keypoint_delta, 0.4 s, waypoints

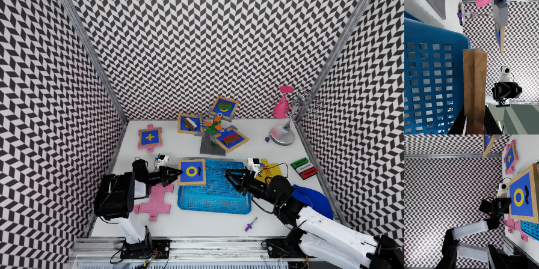R 94 645 322, -87 0 49, 0 100 0, 36. L -115 789 399, 98 4 22, 4 -100 1, 18. Camera 905, -1 78 63, 100 1 0

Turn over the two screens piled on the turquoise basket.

R500503499500506500501497500 L500500500499518500501482500
